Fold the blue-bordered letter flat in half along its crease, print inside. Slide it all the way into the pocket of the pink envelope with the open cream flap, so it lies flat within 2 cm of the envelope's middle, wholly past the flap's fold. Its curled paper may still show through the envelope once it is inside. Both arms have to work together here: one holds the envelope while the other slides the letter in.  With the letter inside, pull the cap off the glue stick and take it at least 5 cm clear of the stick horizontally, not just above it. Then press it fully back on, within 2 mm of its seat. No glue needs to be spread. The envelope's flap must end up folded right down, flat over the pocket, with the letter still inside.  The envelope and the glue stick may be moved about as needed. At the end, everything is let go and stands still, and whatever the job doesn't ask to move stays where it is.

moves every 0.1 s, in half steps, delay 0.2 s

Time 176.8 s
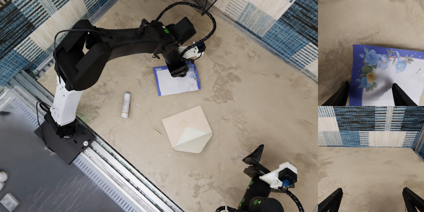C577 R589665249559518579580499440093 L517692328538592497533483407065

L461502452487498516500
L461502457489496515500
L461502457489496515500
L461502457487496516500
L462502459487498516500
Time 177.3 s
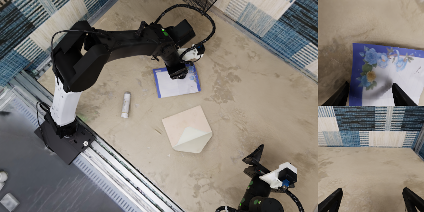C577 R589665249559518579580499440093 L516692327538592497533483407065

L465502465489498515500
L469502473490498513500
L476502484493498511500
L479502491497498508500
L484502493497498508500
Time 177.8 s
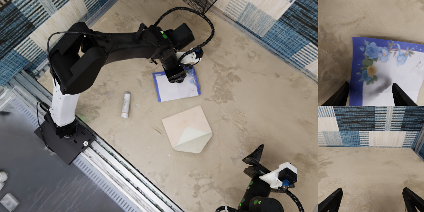C577 R589665249559518579580499440093 L514692322535593493534481408065

L485502495498500507500
L487502498
L490502501
L493502501
L494502502
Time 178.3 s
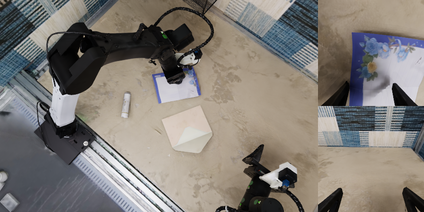C577 R589665249559518579580499440093 L512691321533594492535480409065

L495502504
L498502504
L498502504
L498502504
L498502504
L498502504
L498502504
L498502504
L498502504
L500502503
R475504516492494499460 L500474506
R449510533483490501460 L501444510
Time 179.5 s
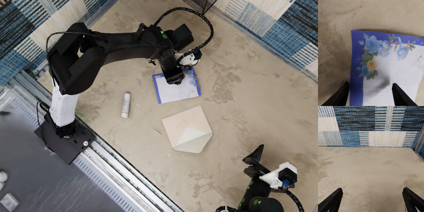C577 R589665249559518579580499440093 L512691321532594491535480408065

R431512546477486501470 L502418514
R456506532480494498491 L518418518503500492500
R465510530477498498495 L539422530509508477460
R459514532473498499500 L547434531512516468460
R443512544472494498500 L553436531513524463460
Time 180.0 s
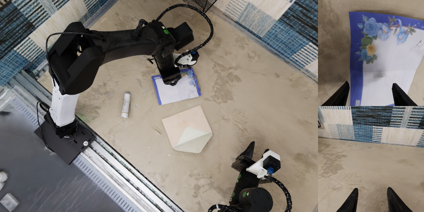C577 R577666256550525583586495449045 L506688318522597487537479410056

R464506528479498497500 L558436532513520463475
R467512526477500498500 L563436531513524460485
R461514528475498498500 L567436529513528457500
R443508544472494498500 L570438530512532453500
R461504531477496498500 L567440529512526456500
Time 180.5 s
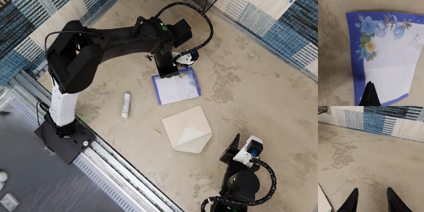C577 R565670263544538582590488458045 L505687319523596484526478406000

R464516525475498498500 L568442531512526456500
R457528524470498499500 L571446531512528456500
R440526538467494499500 L574446531512532453500
R457514529476496499500 L571450531512526456500
R461514525476498499500 L567458529511526457500
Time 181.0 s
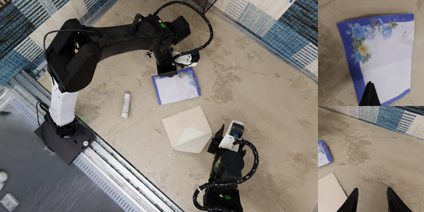C577 R552671272536548580593482469045 L507686320528594479509476403000

R455520525473498499500 L567462527511530457500
R440520538470494499500 L570464530511532457500
R457514526476496499500 L568460531512526458500
R460516521475498498500 L567458529511526457500
R456520522472498498500 L567458529511528457500
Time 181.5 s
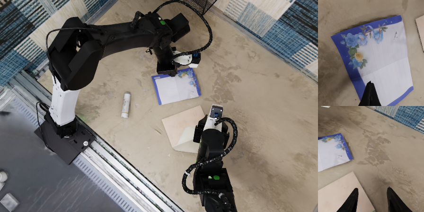C577 R542672279530557576595479478045 L509686320532591474495475403000

R438520535469492498500 L570460530511532454500
R456514522475496498500 L566460528509526458500
R457516518475496498500 L563460525509528458500
R453520519472494498500 L563458525509530458500
R436522533469490498500 L563458525509532455500
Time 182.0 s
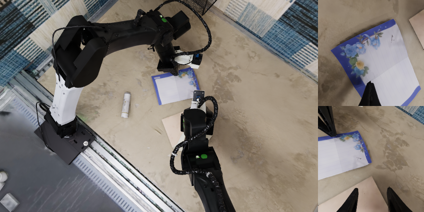C577 R531675287525568569597477488045 L511687322536588469478476405000

R453516519475494498500 L558460524508526459500
R452518515472494498500 L555460521508526459500
R449520514469492498500 L558460522508528459500
R432522529466488500500 L561460522508532457500
R448520513472490501500 L556460523508526459500
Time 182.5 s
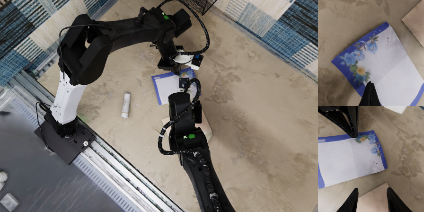C577 R520677295521576562597475498045 L514687322538585464462478410000

R450522506469490500500 L554462520506526461500
R448524507466490497500 L552460518506528461500
R436522520466488497500 L555462521506530458500
R447522506469490498500 L551462520506526461500
R458524491469492498500 L547462518506522464500
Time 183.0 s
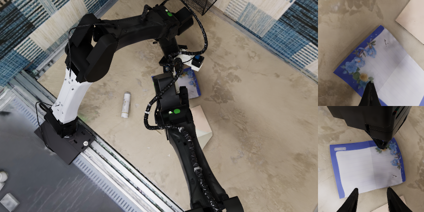C577 R507678305515583554597476509045 L517688323538582458447482417000

R470522486471494496500 L546462516506520464500
R471518493473494496500 L548460517504518465500
R474518491476494497500 L547462518504516465500
R477518485476494497500 L545464519504514468500
R482516482479494497500 L543464516504512468500
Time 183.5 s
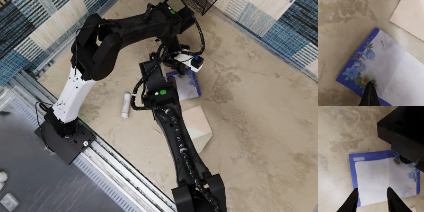C577 R499680309512588546596478516045 L518688324538580453437485424000

R486514483480496496500 L544464518504510468500
R486512483480496496500 L544462518504508468500
R484512485482494497500 L545462519504508471500
R484514485482494497500 L544464521504508471500
R491514477483496496500 L544464521504506471500
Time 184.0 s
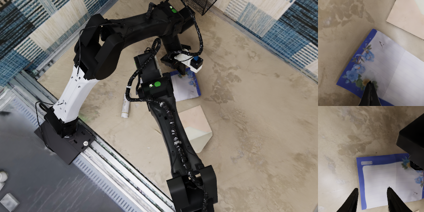C577 R496681312511590542596479519045 L519688324537579451433487427000

R495512478485498495500 L540466516502504472500
R498510473488498495500 L540464516502502472500
R499508477489498496500 L537468516503502476500
R500508479489498496500 L530476514504500480500
R500508479489498496500 L521486509502500487500
